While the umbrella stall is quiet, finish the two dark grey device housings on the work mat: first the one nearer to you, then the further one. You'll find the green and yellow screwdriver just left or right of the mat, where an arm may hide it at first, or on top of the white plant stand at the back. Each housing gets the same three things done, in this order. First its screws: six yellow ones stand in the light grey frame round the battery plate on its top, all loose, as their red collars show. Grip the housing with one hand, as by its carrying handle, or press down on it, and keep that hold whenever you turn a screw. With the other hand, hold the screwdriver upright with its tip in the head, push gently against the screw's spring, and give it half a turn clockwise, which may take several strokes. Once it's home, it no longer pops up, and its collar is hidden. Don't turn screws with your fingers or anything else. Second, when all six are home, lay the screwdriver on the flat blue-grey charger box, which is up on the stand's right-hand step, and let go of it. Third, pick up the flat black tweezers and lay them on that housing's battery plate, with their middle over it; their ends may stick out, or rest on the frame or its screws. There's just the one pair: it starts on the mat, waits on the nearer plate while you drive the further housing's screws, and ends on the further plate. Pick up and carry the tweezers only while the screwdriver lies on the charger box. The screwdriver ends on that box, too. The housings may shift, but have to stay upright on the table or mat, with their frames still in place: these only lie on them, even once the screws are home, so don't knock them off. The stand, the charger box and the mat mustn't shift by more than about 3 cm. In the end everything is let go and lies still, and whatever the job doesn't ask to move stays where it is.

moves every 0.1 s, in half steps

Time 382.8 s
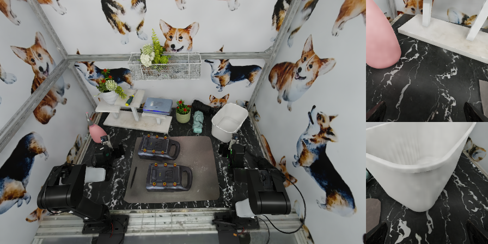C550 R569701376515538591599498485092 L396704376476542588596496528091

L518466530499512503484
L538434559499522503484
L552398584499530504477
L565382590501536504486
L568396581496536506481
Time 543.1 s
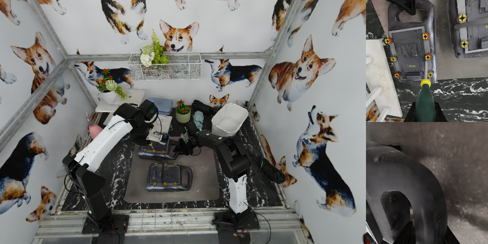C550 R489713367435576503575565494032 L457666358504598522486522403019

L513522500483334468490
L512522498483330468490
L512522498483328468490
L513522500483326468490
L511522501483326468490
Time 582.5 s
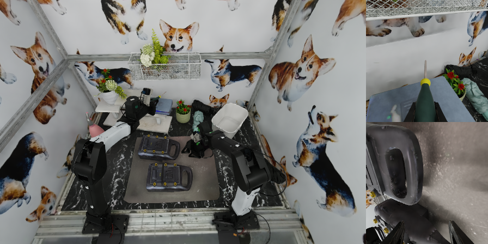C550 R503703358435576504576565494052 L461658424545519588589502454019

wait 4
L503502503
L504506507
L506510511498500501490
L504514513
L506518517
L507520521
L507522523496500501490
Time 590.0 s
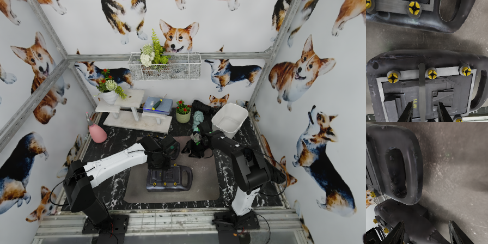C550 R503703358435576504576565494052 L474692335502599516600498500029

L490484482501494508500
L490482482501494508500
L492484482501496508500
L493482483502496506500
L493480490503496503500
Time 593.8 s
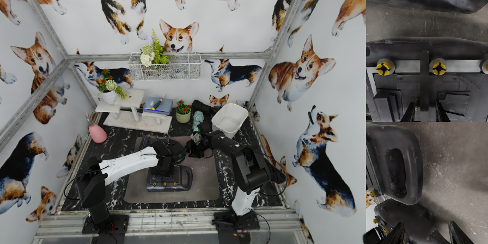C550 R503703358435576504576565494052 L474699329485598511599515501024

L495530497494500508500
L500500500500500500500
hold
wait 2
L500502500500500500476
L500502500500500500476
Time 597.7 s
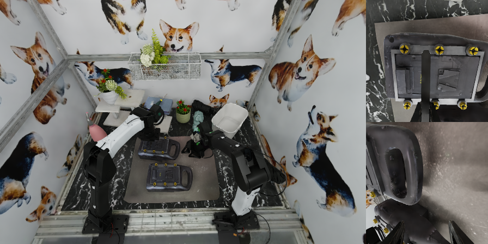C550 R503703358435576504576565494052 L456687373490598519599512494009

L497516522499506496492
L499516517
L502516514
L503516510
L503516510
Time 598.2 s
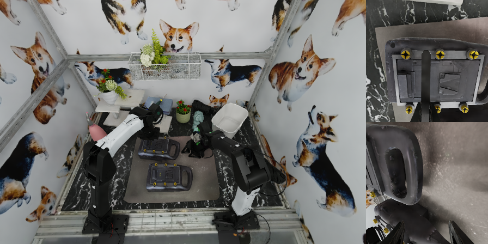C550 R503703358435576504576565494052 L455687375491598519599511492009

L501514508
L502510508
L501502504
hold
hold
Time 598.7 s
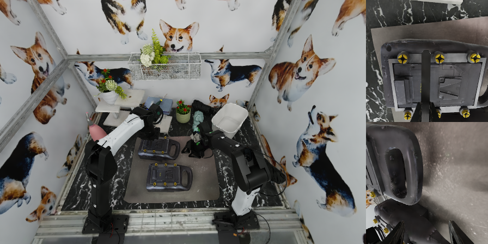C550 R503703358435576504576565494052 L455689376492598518599510491009

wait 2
L497504499499498503492
L497510499
L497514497
L497522497497498505492
L494528496496498506492
L493532492494498506492
L491534490494498508492
L491536490494498508492
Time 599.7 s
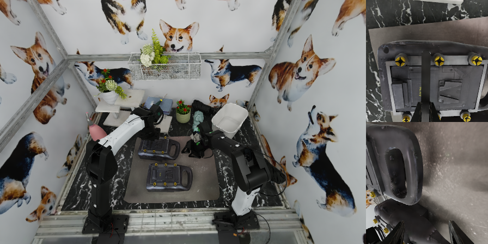C550 R503703358435576504576565494052 L456691376492598518599510491009

L491532490494498508492
L491534492494496508492
L491534492492498509492
L491534492492498509492
L491534490492498509492
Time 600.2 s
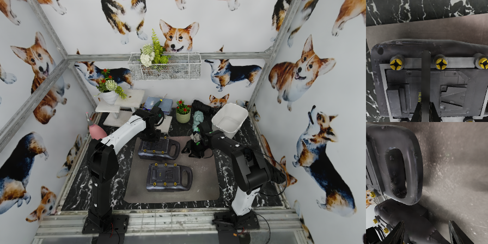C550 R503703358435576504576565494052 L455695376490598515599511491009

L491532490492498509492
L491532490492498509492
L491528490494498508492
L491524490494498508492
L491518490496498508514
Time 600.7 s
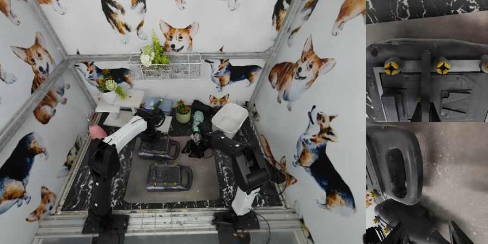C550 R503703358435576504576565494052 L455697376489599514599512491009

L491516492496498508514
L491516490496498508512
L491516490496498508500
L493514490496498506500
L496510493
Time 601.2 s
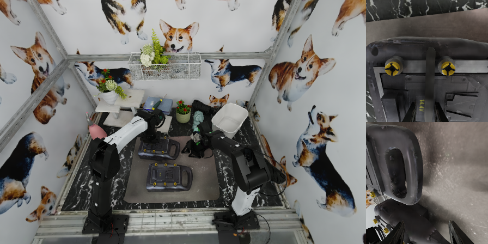C550 R503703358435576504576565494052 L454699375487598513599514491021

L499504496
L499502496
L500500500500500500500
L500500500
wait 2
L497456497
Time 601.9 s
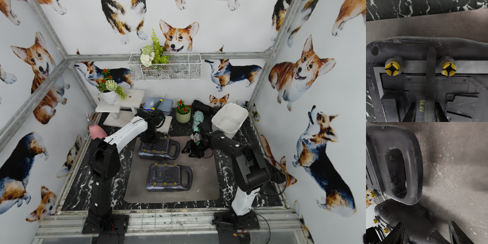C550 R503703358435576504576565494052 L454699375487598512599514492021

L494414496
L471390474500496500529
L445386448502492499529
L433416429496490501525
L440428439499490498510
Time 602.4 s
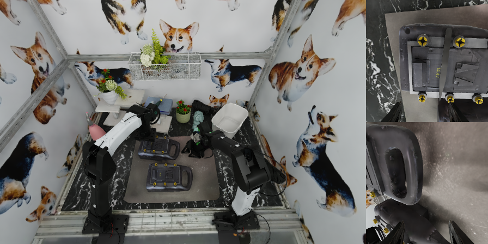C550 R503703358435576504576565494052 L448685370486598511599515495057

L459442459503492497505
L471458467
L477466474
L478466478
L481462481505498496500
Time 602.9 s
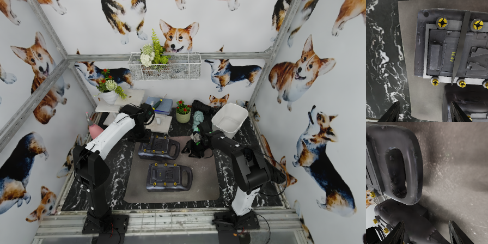C550 R503703358435576504576565494052 L444682365485598509599516497059

L483460480505498496500
L484462482505498496500
L483464480505498496500
L484468484505498496500
L490470489507498496500
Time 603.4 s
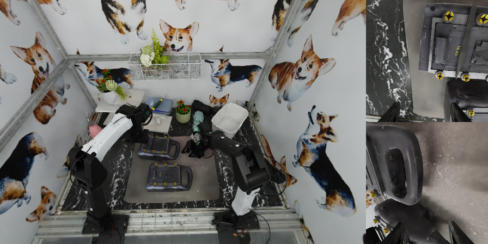C550 R503703358435576504576565494052 L442680363484598509599516498059

L493472492507498496500
L494472494507498496500
L494472496507498496500
L494472496507500496500
L494474496505500496500
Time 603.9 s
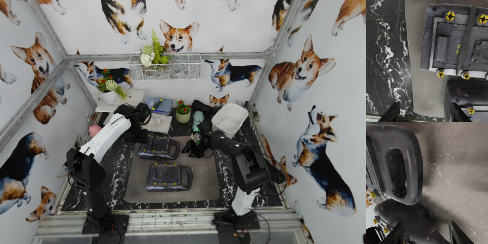C550 R503703358435576504576565494052 L441678362485598511599515499059

L497482497
L499492498
L503498501
L505498503
L506498504
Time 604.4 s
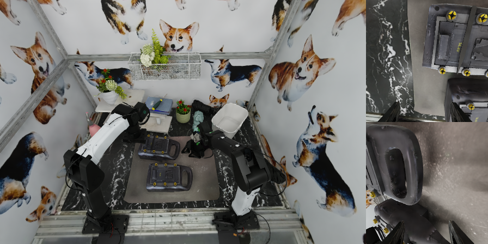C550 R503703358435576504576565494052 L440676362485598511599515500059

L503500503
L503502501
L503504501
L502504499
L503504501
L503504501
L501504502
L500504500
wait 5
L472504503500490500500
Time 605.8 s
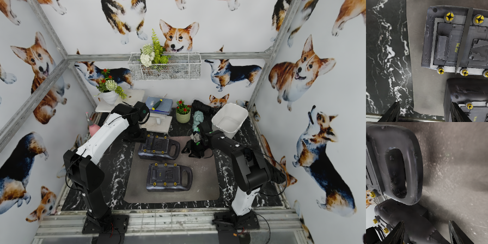C550 R503703358435576504576565494052 L441676362486598512599514500059

L441502505500480500500
L434502503500478500500
L428498498502476499500
L435490494504478499500
L436486491506480498500
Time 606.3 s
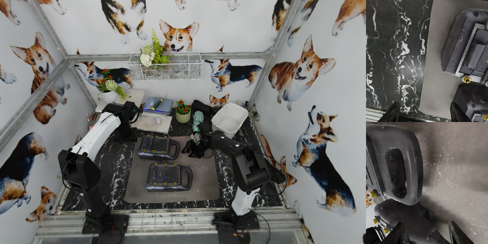C550 R503703358435576504576565494052 L427678363484599506598515514059

L456484493506486498500
L467486490506488500500
L474488490506490500500
L469490489506490500500
L468488491506488500500
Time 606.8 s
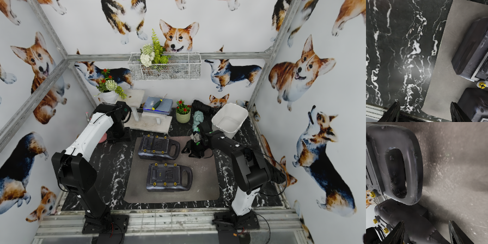C550 R503703358435576504576565494052 L419678362483599505596515522059

L475488493506490500500
L480488492506492500500
L480488492504492501500
L480488492504492501500
L480488492506492500500
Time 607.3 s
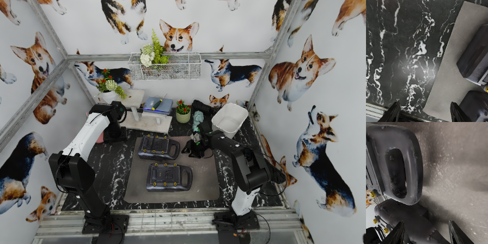C550 R503703358435576504576565494052 L416678362483598504595515526059

L485488492506494500500
L491488492506496500500
L496488495506498500500
L498488494
L498488494
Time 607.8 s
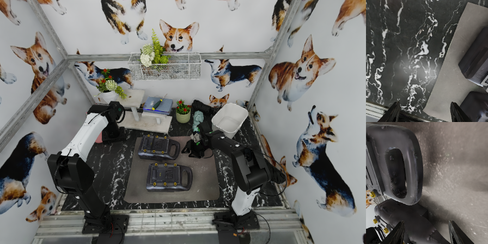C550 R503703358435576504576565494052 L414677361483598505595515528059

L498488494
L498490494
L499494498
hold
hold
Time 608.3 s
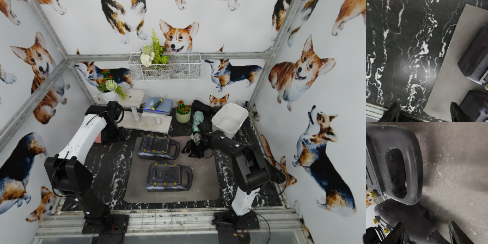C550 R503703358435576504576565494052 L414676361484598507595514528059

hold
hold
hold
hold
hold
hold
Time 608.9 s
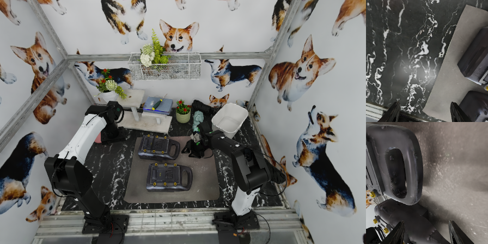C550 R503703358435576504576565494052 L414676361484598507595514529059

hold
hold
hold
hold
hold
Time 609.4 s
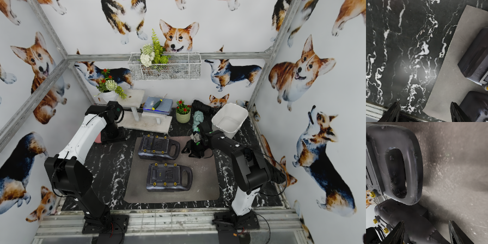C550 R503703358435576504576565494052 L414676361483598507595514529059

done
